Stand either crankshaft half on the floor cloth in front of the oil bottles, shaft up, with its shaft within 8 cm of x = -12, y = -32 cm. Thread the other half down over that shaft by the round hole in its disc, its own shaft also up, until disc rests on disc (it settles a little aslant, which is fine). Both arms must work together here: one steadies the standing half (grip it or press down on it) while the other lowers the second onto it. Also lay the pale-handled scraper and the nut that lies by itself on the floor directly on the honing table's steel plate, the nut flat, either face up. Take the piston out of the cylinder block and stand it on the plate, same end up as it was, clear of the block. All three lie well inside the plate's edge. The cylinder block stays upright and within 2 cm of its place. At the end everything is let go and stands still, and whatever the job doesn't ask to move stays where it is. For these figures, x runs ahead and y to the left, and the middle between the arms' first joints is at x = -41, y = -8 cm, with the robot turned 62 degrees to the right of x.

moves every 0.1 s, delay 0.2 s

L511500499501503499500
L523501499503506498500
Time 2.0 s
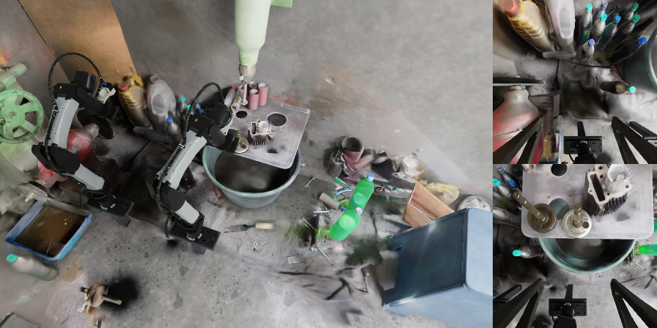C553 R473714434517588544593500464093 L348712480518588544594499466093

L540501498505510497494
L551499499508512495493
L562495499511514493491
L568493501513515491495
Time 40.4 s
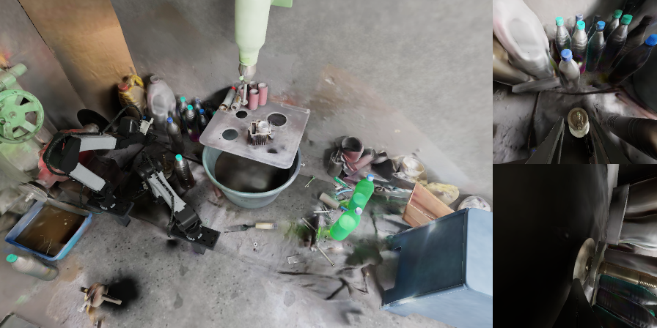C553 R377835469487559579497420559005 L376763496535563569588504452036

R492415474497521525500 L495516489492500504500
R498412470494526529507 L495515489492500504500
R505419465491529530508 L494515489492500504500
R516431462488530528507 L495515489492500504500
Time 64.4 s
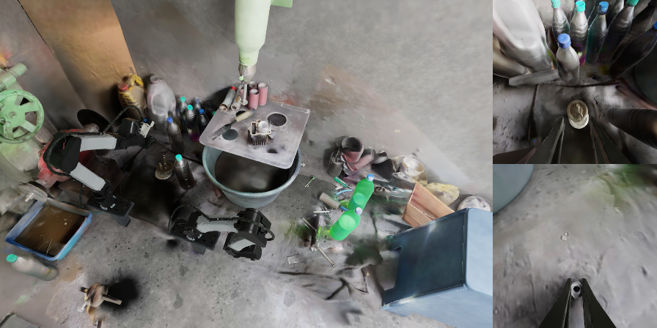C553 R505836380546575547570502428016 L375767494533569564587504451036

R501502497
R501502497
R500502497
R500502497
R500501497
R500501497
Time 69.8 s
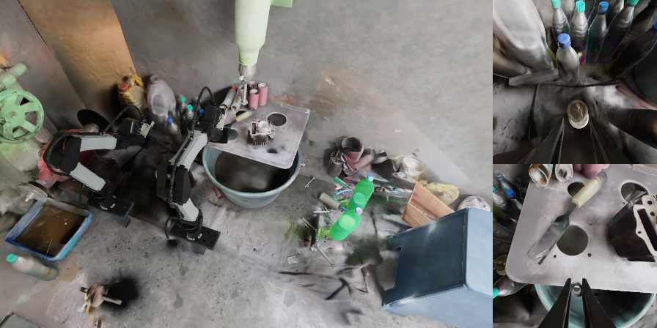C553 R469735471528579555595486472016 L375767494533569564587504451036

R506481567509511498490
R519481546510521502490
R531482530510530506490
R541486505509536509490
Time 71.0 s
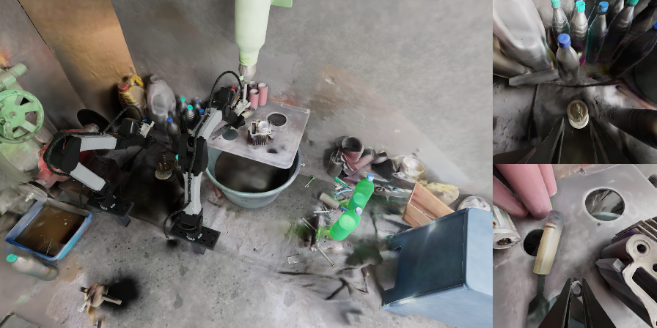C553 R491744492547579540568496427016 L375767494533569564587504451036

R503502510507501499490
R503503508506501499490
R502502507506501499490
R502500505505501500490
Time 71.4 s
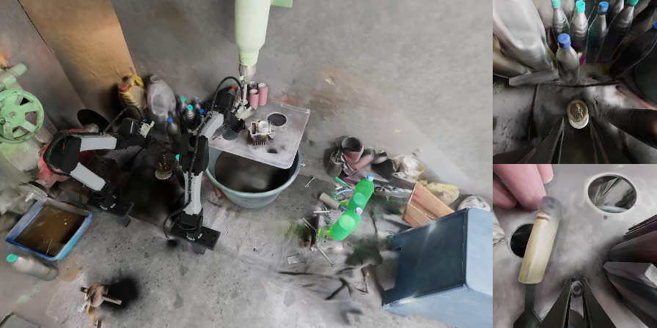C553 R491748493548578541568497427016 L375767494533569564587504451036

R501500502
hold
hold
hold
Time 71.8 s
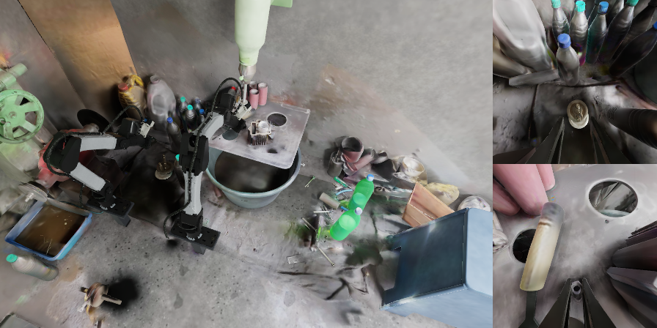C553 R492748495549575544568499426016 L375767494533569564587504451036

R499499500501500501517
R500497500502500500516
R497488498501500500514
R494477496
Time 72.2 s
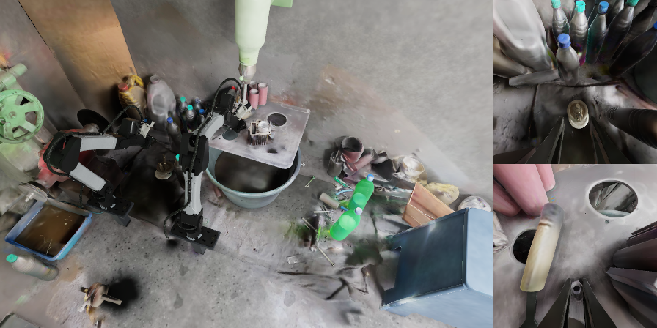C553 R492749495549575544567499426031 L375767494533569564587504451036

R486467490500496497500
R480456485500492493500
R469449481502485487508
R463448479503479481508
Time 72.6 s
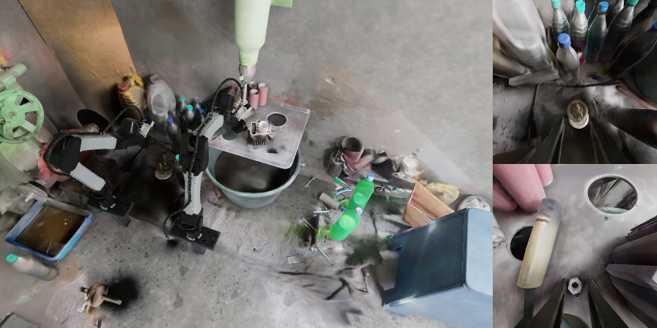C553 R490747493548577543568497427031 L375767494533569564587504451036

R463450477503475477509
R468450480505474474505
R479449478510478479507
R487446474515483486505
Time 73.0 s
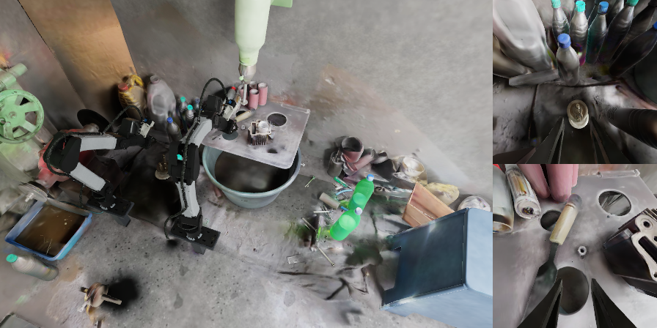C553 R477738483548570552582485445043 L375767494533569564587504451036

R500445470523490498508
R507445468528493507506
R517451469531496514508
R519455473532495517505
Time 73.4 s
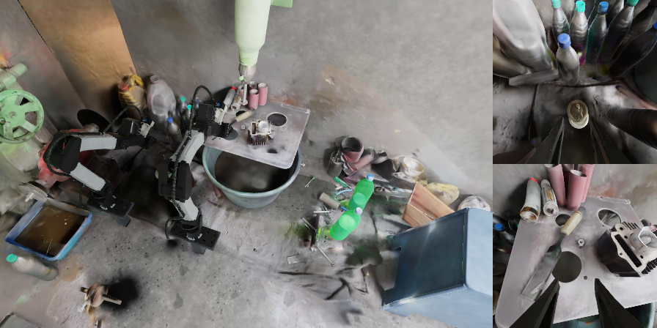C553 R477726469544558568587490452053 L375767494533569564587504451036

R524461482526490515508
R528464489520486511506
R534468500508477503509
R538470509500470495506
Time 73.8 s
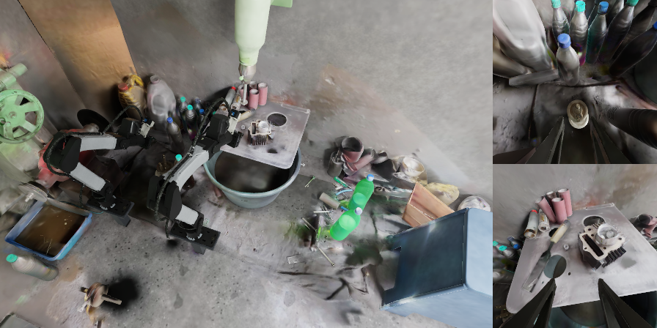C553 R488721459538551577585513450062 L375767494533569564587504451036

R539476517494465490509
R535487517490464489506
R524497516491469491505
R518502514494476493500
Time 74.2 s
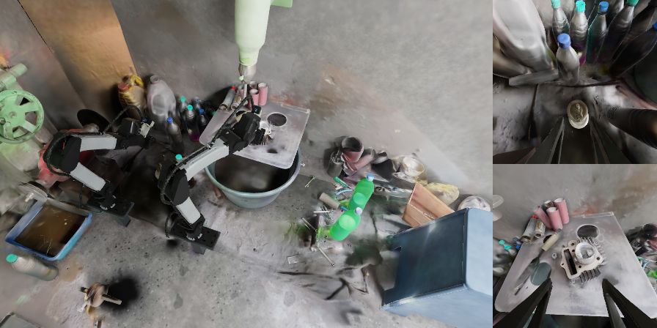C553 R510716463520555581596507472073 L375767494533569564587504451036

R504505511497483495500
R499503511500489496500
R496496508502492497500
R496490506503494497500
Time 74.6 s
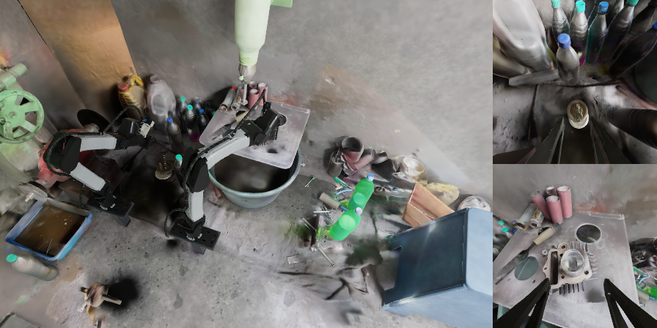C553 R515721466510560580599504484075 L375767494533569564587504451036

R497489504503496497500
R497488504503496497500
R498488504503496497500
R498488504503497497500
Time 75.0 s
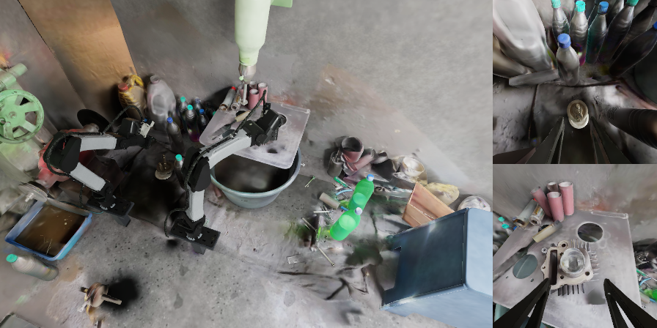C553 R515722466509560580599504485075 L375767494533569564587504451036

R498488504503497498500
R498488504503497498500
R498487504503497498500
R498488504503497498500
R498488504503497498500
R498488504503497498500
R498488504503497498500
R498488504503497498500
R498489503503497498500
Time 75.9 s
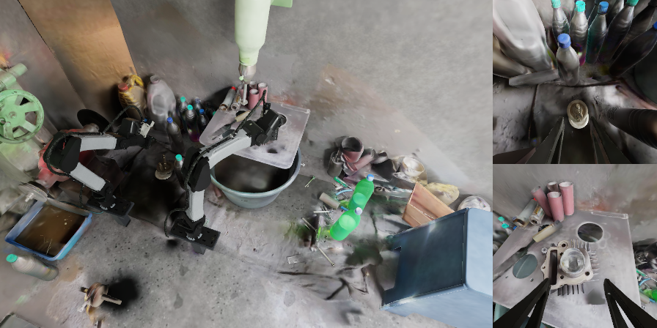C553 R515721467509559580599503486075 L375767494533569564587504451036

R497493502502497499500
R498497501
R499498500
hold
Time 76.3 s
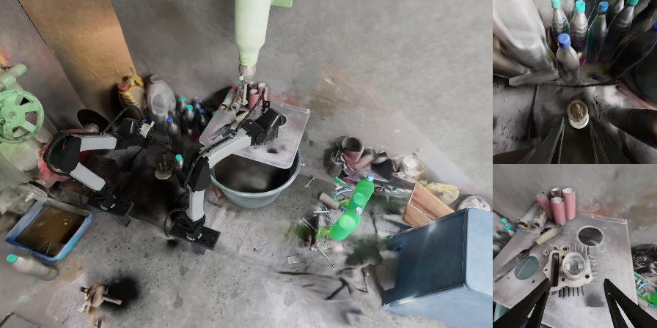C553 R514719467508557581599502488075 L375767494533569564587504451036

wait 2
R499505506
R499510512
R500515516
R500519518
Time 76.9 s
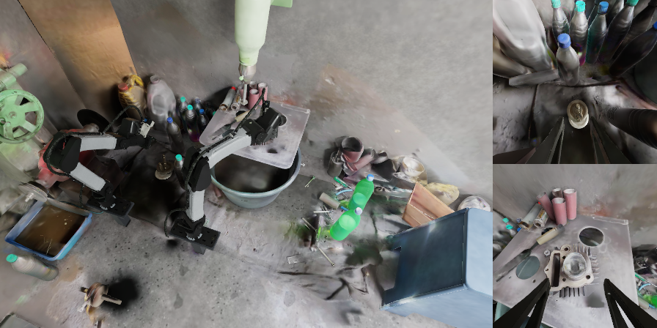C553 R514719468508557582599502489075 L375767494533569564587504451036

R502521517
R504522515
R505520514500503499500
R504520514500503499500
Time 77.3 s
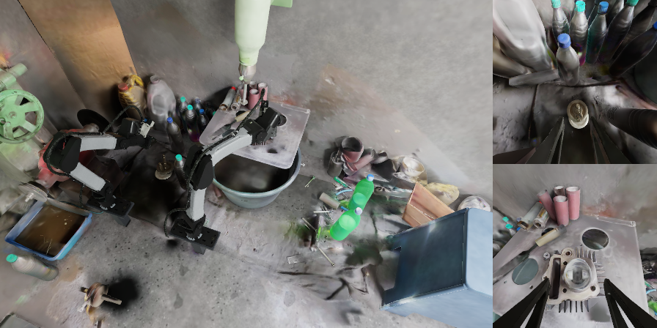C553 R513725474506557582600502492075 L375767494533569564587504451036

R504520511499504500500
R503520508498504501500
R503516505498504501500
R503512502498503501500
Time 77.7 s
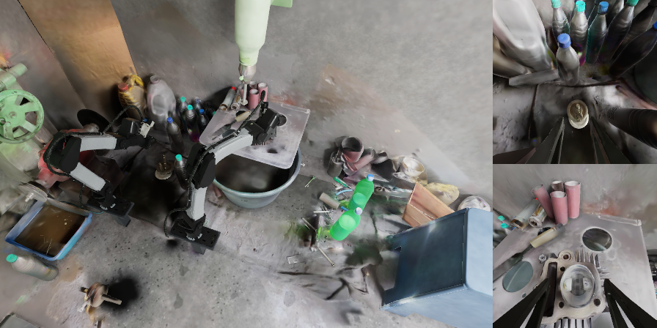C553 R514729476506557582600502491075 L375767494533569564587504451036

R503505503500502500460
R502500503501502499460
R502499503501502499460
R502499503501502499460
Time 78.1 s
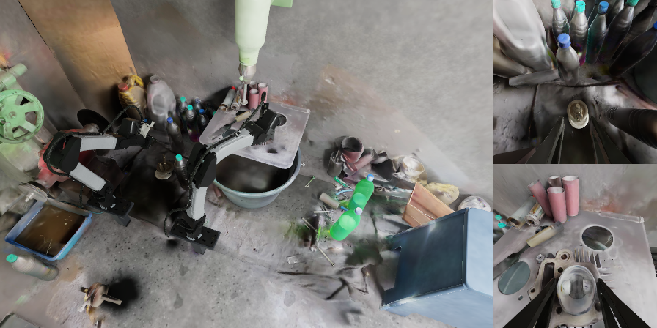C553 R514730477506558581599503490046 L375767494533569564587504451036

R502500503501502499460
R502500503501502499460
R502499503
R502499503
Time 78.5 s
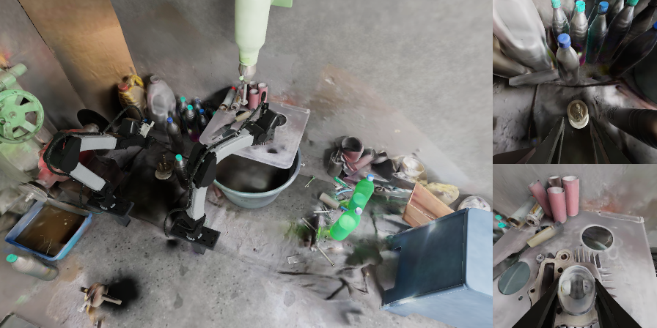C553 R514730477506558581599503490046 L375767494533569564587504451036

R502500503
R502499503
R502500503
R502500503
R502499503
R502499503
R502500503
R502499503
R502499503
R502500503
R502500503
R502500503
R502500503
R502499503
R502500502
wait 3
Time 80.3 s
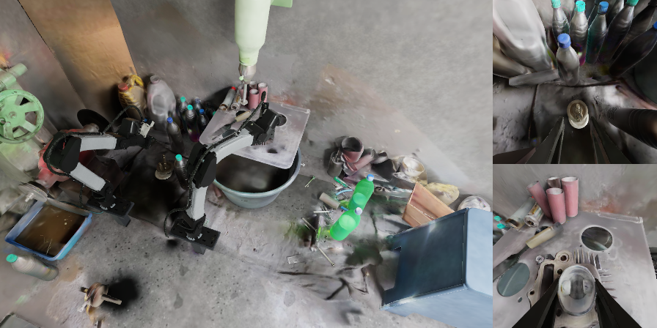C553 R514730477507558581599503489046 L375767494533569564587504451036

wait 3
R502483502503500497490
R502467503504500496490
R502452504506500495490
R502439504507499494490
R500442499506500494490
R496451493503501497490
